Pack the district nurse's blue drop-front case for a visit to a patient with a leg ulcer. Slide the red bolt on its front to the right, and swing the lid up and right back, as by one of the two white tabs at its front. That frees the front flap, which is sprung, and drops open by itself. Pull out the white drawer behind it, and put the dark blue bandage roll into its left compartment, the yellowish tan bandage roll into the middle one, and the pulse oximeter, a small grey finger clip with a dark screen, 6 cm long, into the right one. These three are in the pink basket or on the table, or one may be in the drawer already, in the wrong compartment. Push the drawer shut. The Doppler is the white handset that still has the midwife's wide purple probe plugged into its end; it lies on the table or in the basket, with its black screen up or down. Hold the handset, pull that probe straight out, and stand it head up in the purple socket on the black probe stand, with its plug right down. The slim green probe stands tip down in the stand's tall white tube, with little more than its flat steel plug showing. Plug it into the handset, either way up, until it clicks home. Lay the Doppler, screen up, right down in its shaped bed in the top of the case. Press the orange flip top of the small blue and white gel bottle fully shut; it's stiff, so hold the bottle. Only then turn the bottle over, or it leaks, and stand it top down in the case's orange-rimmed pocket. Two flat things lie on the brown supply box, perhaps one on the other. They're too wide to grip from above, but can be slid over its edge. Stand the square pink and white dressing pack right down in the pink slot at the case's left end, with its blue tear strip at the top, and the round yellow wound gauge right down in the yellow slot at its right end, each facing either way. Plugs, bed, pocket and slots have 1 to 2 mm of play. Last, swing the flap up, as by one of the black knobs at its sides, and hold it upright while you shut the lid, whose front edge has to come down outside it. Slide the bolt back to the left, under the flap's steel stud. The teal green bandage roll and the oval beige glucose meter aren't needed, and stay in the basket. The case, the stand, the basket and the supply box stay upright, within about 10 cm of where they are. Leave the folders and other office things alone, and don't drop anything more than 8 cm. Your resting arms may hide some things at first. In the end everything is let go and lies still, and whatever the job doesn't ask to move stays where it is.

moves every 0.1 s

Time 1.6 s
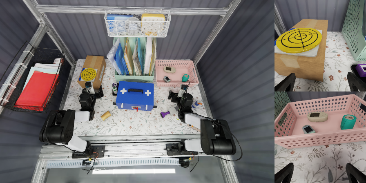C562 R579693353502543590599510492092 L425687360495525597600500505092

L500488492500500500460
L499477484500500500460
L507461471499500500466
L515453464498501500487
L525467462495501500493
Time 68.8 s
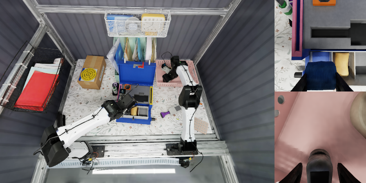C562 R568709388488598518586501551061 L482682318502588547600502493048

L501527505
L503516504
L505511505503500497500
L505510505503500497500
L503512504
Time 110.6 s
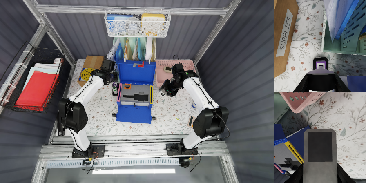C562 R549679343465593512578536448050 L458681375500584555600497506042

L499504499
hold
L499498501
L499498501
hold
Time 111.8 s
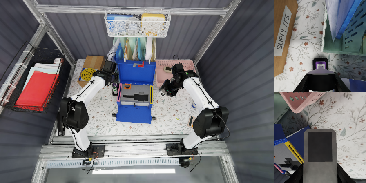C562 R549679343465593512578536448050 L458683375498584555600498507042

L500503500
L500502500
L500502500
L500502500
L500502499
L500502499
L500502499
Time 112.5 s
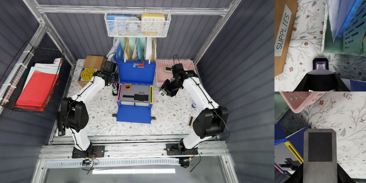C562 R549679343465593512578536448050 L458684375498584555600498507042

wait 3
L501502501
L501504501
L501506502501500500490
L500506501
L500507502
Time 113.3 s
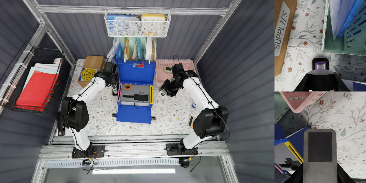C562 R549679343465593512578536448050 L458686375498584555600498507042

L501507503
L501505503
L501505502
L500505501
L500507500
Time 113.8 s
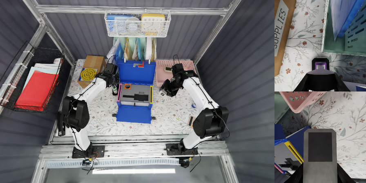C562 R549679343465593512578536448050 L459689375497583555600498507042

L499508499
L499503500
hold
hold
hold
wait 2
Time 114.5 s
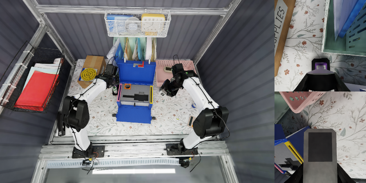C562 R549679343465593512578536448050 L459690375497583556600498507042

hold
hold
R494490494507498499490 L501501499499500500514
R488481487514495498490 L501501499499500500510
R482474484521493496490 L501501498499500500509
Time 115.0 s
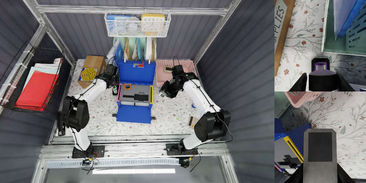C562 R547677339466593516579538452050 L459690375498583556600498507052

R478470489526491495490
R478477500528492495490 L499496496
R481485507527493495490 L498491493
R481489513528494494490 L496484488
R480487516530493495490 L495476485
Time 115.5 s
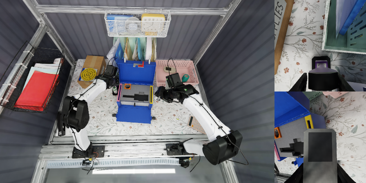C562 R539671332465588534586544473050 L458691374497584555600498507051

R479483519532493495490 L493462479
R479481521533493496490 L493451475502501499500
R485481522527496497490 L494459479
R486481522525497497490 L499462475501502499500
R486480522524497498490 L503469469498504499500
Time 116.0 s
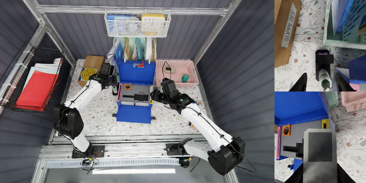C562 R532670333465578552589544494050 L457679368499583556600497507051

R485481519525496498490 L505470464497505499500
R484481518525495498490 L509464461498507498500
R484479518526496498490 L510461460499508498500
R482477519527496499490 L510462460499509498500
R481475519529495499490 L514464461498513496500
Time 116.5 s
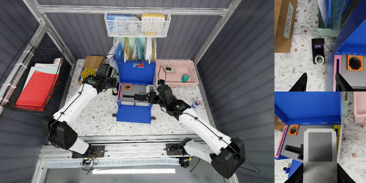C562 R526670334462569562591540511050 L460667356505584555600494500051

R480474519530495499490 L518464464498517495500
R483473518527496500490 L517469471498516495500
R481470518530496501490 L521467477500519493500
R479468518532495501490 L524463481501522491500
R475468517535494500490 L526462483502525490500
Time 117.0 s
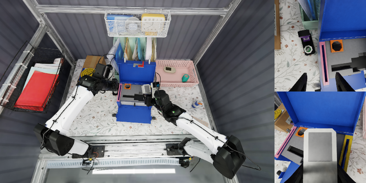C562 R519670335457553573590530532050 L467659346523585548597485480051

R474466517536493500490 L527461486503526489500
R473465518536493501490 L527465487504527488500
R474467517536493501490 L526469489503527488500
R474467515536493501490 L526473491503527488500
R474466513537493502490 L527475493503527488500
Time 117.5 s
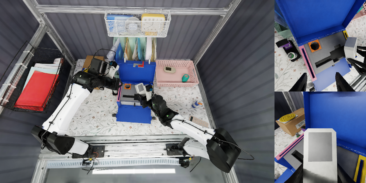C562 R509669337448532579585512551050 L477649343548578539584472454051

R481465511530496504490 L521482494502521491500
R483464509528496505490 L519484493501520492500
R484464507527495505490 L517483493502519492500
R483469506525495505490 L516482495502518492500
R487476503520496504490 L512485495502514494500
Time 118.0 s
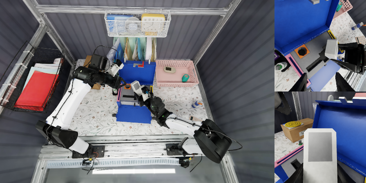C562 R504666340442514580581497559050 L483645342562573528570465438051

R489478502518497505490 L510487495502513495500
R490478502518497505490 L510487496502512495500
R490481502518497505490 L510486497502512494500
R490484502517496504490 L509486498502512494500
R490483501517496504490 L509487497502512494500
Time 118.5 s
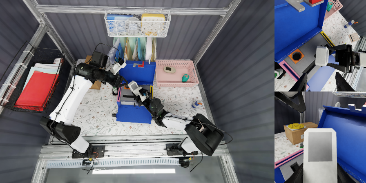C562 R500666341438506578577488562050 L486643343568570521561462430051

R492481501515497505490 L507488497502510495500
R496480501513499506490 L505489496502508496500
R499479501510500506490 L503491496501506497500
R500481501509501506490 L502491496501504497500
R500483501507501505490 L502492497501503498500
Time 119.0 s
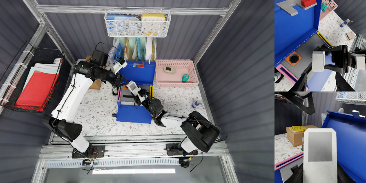C562 R499665341436500576575485564050 L487642342571568517556460427051

R501485502506501505490 L501492498502503498500
R501487502505501505490 L501493498502502498500
R501489501505501504490 L501496499
R501490501504501503490 L501498499
R501493501502501502490
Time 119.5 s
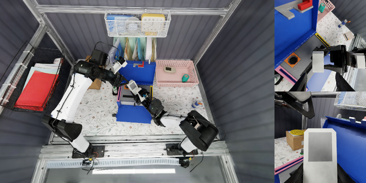C562 R498662341436494576576484563050 L488641342573567516553460426051

R500496500
hold
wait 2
L506506505
L511512509499499500500
L511513509
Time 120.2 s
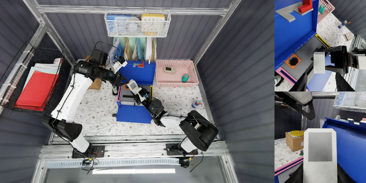C562 R499661341436493577577484562050 L488640343573566517553461425051

L513518509
L513521507498498501500
L513521507498498501500
L510517507498497501500
L508513508499497501500
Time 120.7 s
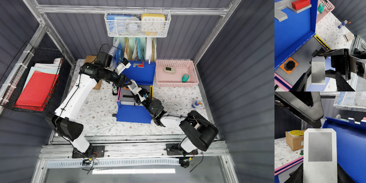C562 R499662341436494577577484562050 L493644343574565516552459425051

R500498500 L507513508499497502500
R500497500 L508516506499498502500
R500497500 L508518505499498502500
R500497500 L508519505498498502500
R500496500 L506515506499497502500
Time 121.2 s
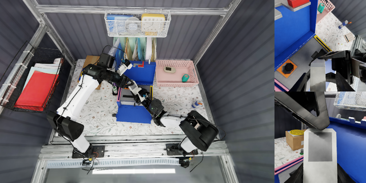C562 R499662341436495577576484562050 L495647344574565516552459425051

R500497500 L505511506499497502500
R500497500 L503510505499497502500
L502510504499498502500
L501510504499498502500
L501510504499498502500
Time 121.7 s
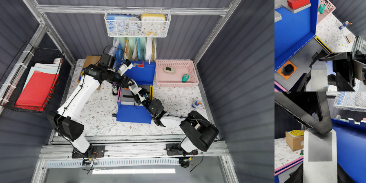C562 R499662341436494577577484562050 L496648345574565517553460425051

L501509503498498502500
L501506502
L501504501
hold
hold
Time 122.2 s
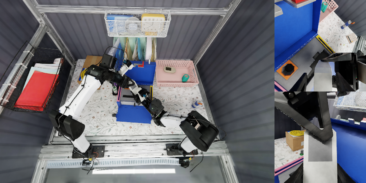C562 R499661341436494577577484562050 L496650345572567517555459427051

hold
hold
L500499500501500500460
L500499500500500500460
L500499500500500500468
L498500501501500501475
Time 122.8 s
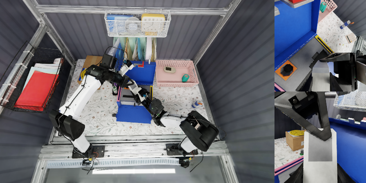C562 R498662341436494577577484562050 L496650345573566516554459427027

L498500502501500501475
L498500501501500501475
L498500501
L498500501
L498500501
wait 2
R500499500501500501524
R500499500501500501524
R500499500501500501522
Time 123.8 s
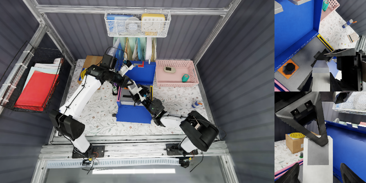C562 R499659341437490577577485562072 L496651345571569517556461427026

R500507500 L502496499
R500513500496500497500 L504494498500501497490
R499514501496500496500 L504494498500501497490
R499513501496500496500 L504494498500501497490
R500512500497500497500 L503494499500501497490
